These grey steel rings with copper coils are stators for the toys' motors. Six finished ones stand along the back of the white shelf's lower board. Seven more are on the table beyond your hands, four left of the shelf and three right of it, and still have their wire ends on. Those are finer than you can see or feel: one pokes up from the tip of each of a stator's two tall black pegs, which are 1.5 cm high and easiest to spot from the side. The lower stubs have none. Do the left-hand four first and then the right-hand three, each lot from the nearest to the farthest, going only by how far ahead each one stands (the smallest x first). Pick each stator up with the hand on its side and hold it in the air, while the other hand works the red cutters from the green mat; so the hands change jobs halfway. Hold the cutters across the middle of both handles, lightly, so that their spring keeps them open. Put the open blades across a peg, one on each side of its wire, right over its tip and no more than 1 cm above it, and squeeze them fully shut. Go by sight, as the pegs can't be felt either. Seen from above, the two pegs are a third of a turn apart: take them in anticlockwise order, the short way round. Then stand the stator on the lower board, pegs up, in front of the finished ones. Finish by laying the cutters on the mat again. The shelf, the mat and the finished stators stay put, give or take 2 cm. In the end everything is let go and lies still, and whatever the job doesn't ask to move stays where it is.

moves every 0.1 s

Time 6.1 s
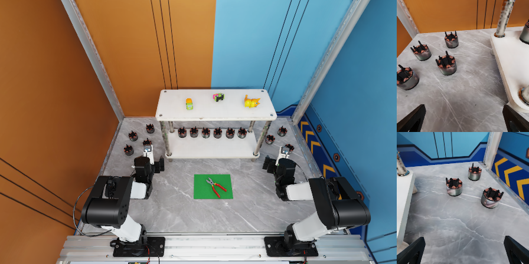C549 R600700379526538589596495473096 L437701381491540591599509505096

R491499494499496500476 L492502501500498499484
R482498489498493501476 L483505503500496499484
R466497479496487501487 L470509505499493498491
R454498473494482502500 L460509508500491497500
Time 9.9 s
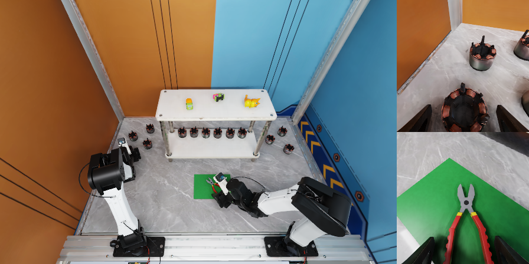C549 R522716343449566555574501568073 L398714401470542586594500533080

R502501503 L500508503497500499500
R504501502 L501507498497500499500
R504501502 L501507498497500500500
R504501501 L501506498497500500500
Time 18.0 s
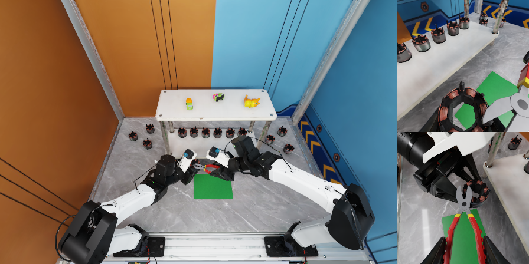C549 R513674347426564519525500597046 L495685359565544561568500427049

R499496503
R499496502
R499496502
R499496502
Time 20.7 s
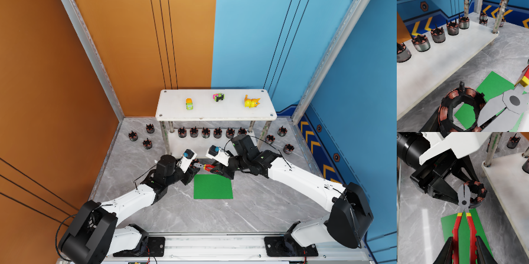C549 R513674348426565520526500597026 L495685359566544561568500427049

R500500500500500500472
R500500500500500500477
R500500500500500500477
R500500500500500500477
R502496503500499501522
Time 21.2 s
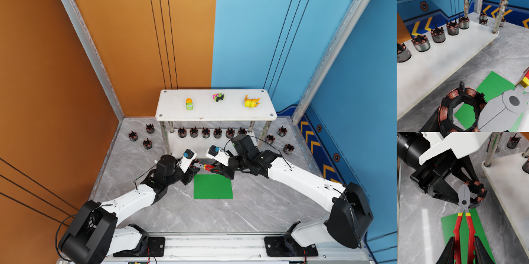C549 R513674348427565520526500596025 L495686359566544561568500427049

R503492507501499501522
R501493513501499503518
R498497516501497503500
R500505515499497501500
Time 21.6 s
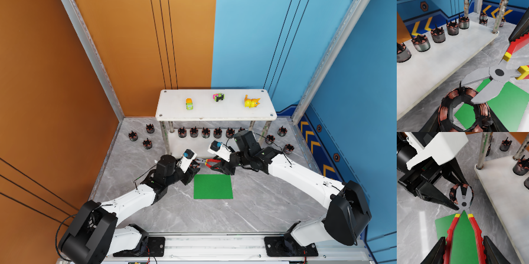C549 R514673354426564522528500596046 L495686359566544561568500427049

R502506516499497498500
R500502509499496499500
R499499501500496500500
R499501494499496500500
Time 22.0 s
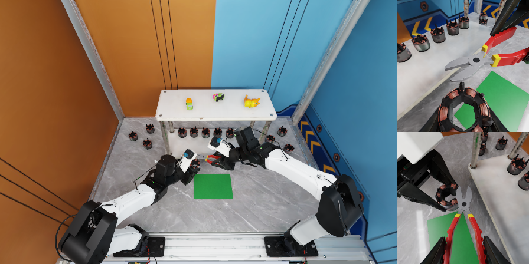C549 R515673359427564523529499596046 L495686359566544561568500427049

R499502492498496500500
R499502492498497500500
R499502492498497500500
R499502494498498500500
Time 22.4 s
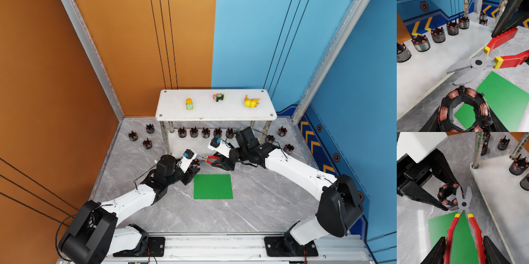C549 R514674358427564521527499596046 L495686359566544561568500427049

R500501495
R500501497
hold
hold
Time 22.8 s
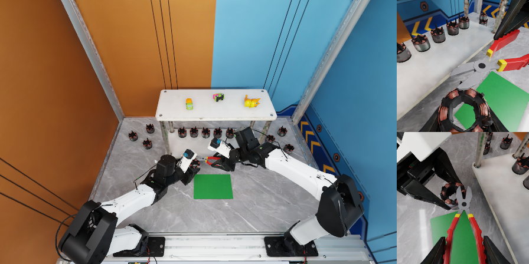C549 R514674357426565520526501597046 L495686359566544561568500427049

hold
hold
R500500500500500500460
R500500500500500500460
R500500500500500500472
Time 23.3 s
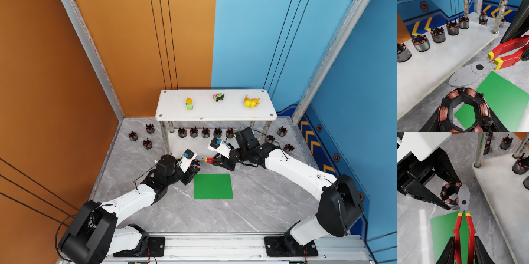C549 R514674357426565520526501597024 L495686359566544561568500427049

R500500500500500500477
R500500500500500500477
R500500500500500500477
R508494498500500500522
R516488495500500500522
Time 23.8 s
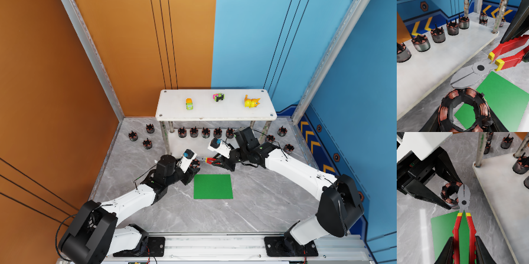C549 R515674357427565519526501597036 L495686359566544561568500427049

R530482491500500500518 L504500508499499500490
R541477487 L508500517499497500490
R541482485 L516497533500495500490
R536490483 L522487548503492498490
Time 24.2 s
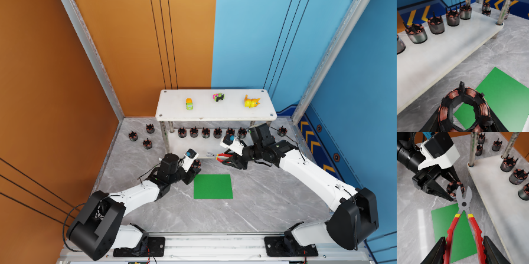C549 R527666355426563523528498596046 L497691363563550559569498428049

R521501485497497499500 L529478563506489497490
R510507488496497499500 L532475572508486496490
R503507491497497499500 L533475577508484497490
R502505494 L532477579507483497490
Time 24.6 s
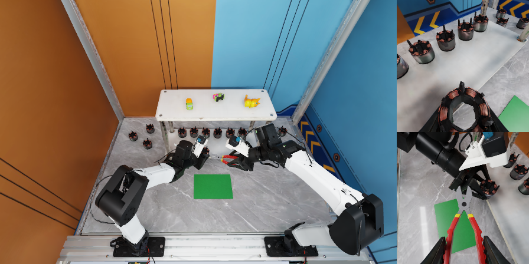C549 R531666353426564521527500596046 L508690383557550566576499435049

R501503495 L528483573506484497490
R501503496 L524491565505485497490
R501503497 L515507545503488499490
R500502498 L509519530502491499490
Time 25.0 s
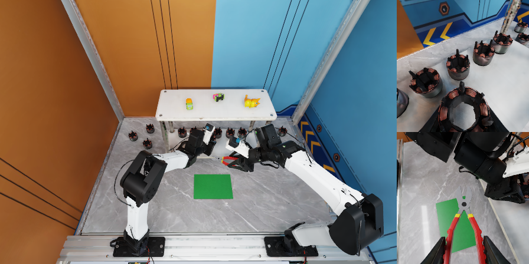C549 R531667352426565519526501597046 L516692400550548572582500443049

L505521518502494499490
L505515515504496498490
L505503514506496497490
L504502511506497497490
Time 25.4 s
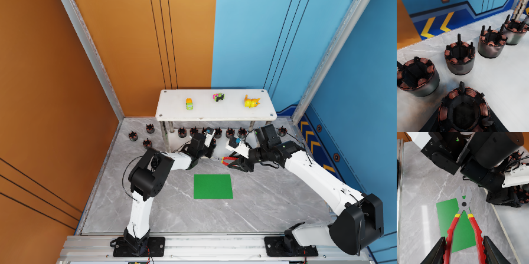C549 R531667352426565519526501597046 L517700403549548573583500445049

L502502509504497498490
L501501507503497499490
L500501505501497499490
L500501504501497500490
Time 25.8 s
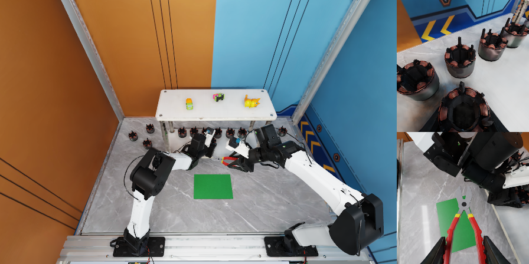C549 R531667352426565519526501597046 L517700404549546574584500445049

L500501504501497500490
L500501504
L500501504
L500501503
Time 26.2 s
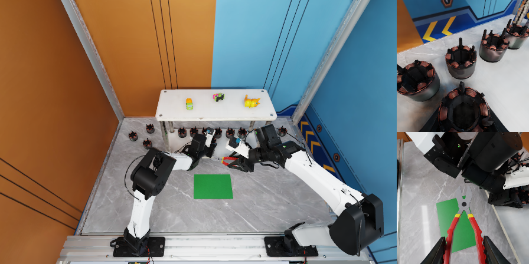C549 R531667352426565519526501597046 L517700404548545575584500446049

L499501503
L499501502
L500501502
hold
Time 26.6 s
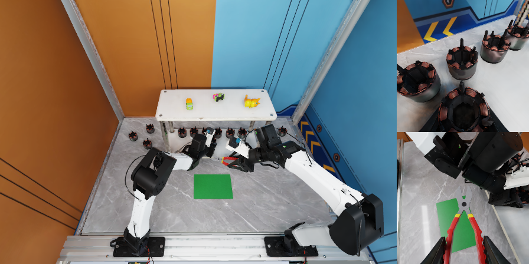C549 R531667352426565519526501597046 L517700405547545576585500447049

hold
hold
hold
hold
L499501499500500500516
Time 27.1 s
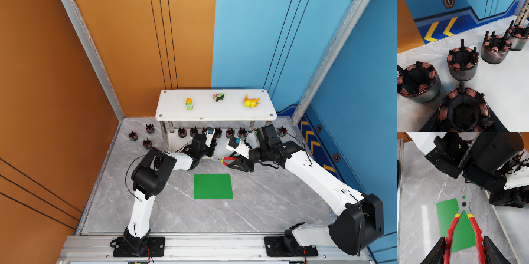C549 R531667352426565519526501597046 L517700405547544576585500447050

L499501499500500500516
L499501499500500500515
hold
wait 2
L495496491
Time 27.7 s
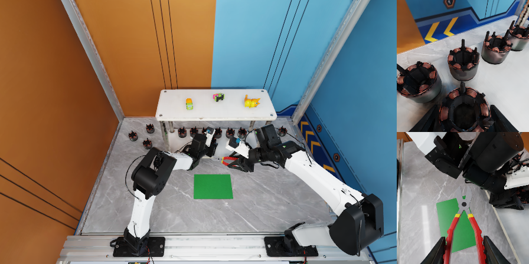C549 R531667352426565519526501597046 L517700405547544576585500448064

L490491484
L481482470
L475467461
L460468455501496499500
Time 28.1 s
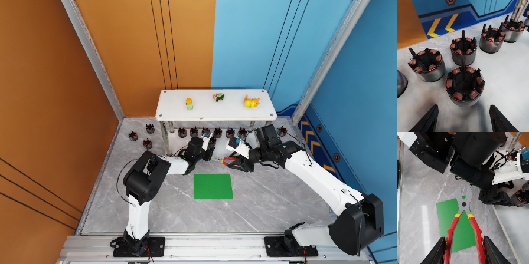C549 R531667352426565519526501597046 L511697396546545576585500448064

L448476453501492499500
L435494453500488500500
L429505456499485500500
L425506461500482499515
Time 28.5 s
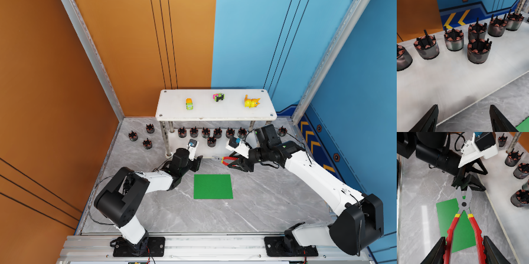C549 R531667352426565519526501597046 L492695379538547580590501456067

L426502463502481498515
L425500467503481498509
L423502471503480498500
L420506484502480499500
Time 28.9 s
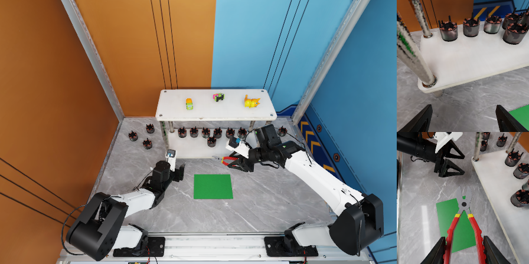C549 R531667352426565519526500597046 L468696369521545587597501476079

L420511493501480499500
L425514513500482499500
L434514526500485500500
L444513541501488500500
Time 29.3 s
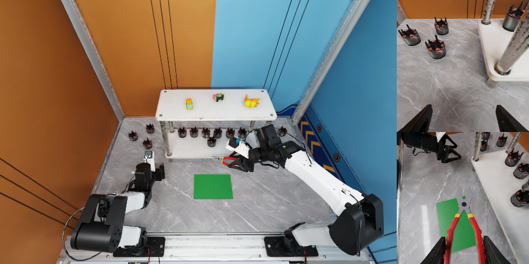C549 R531667352426565519526500597046 L440704372498549587600500503079

L450504553504490501500
L460498557507493501500
L467500554507495501500
L482505541505498501500
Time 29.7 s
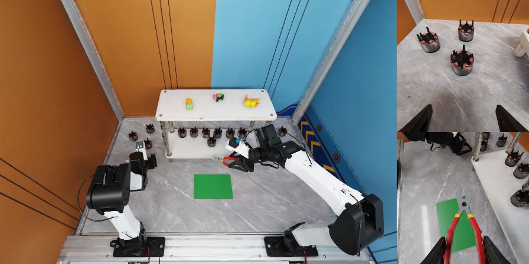C549 R531667352426565519526501597046 L426708390487547587599500514079

L491509533503500501500
L498504518502502501500
L499500509
L500496502
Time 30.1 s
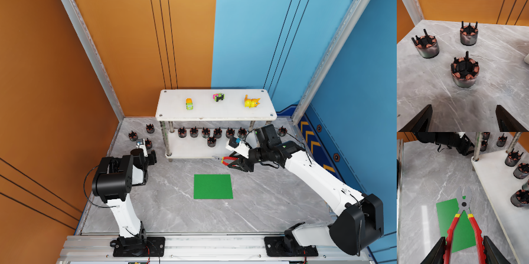C549 R531667352426565519526501597046 L425710396487546588599500515079

L500497501
L500498501
L500498501
hold
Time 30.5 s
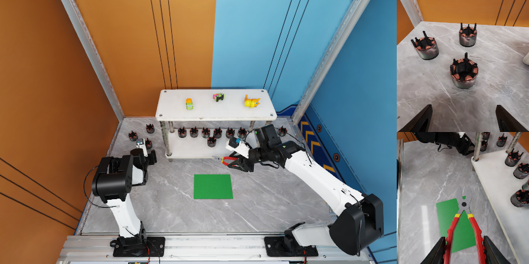C549 R531667352426565519526501597046 L425710396488545588599500514079

hold
hold
hold
hold
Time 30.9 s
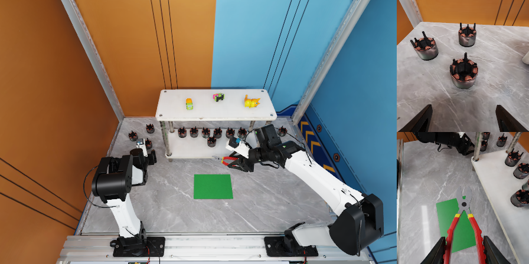C549 R531667352426565519526501597046 L425710396488545588599500513079

L499502507
L498505514
L498510523
L498515527
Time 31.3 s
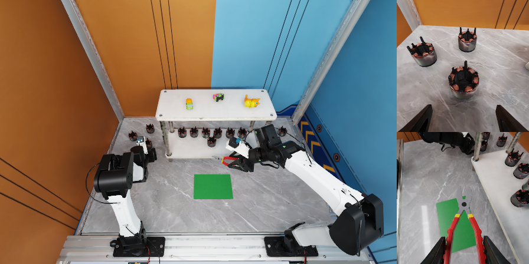C549 R531667352426565519526501597046 L424710401488544589599500513079

L499516527
L499514526
L500514522
L500515519
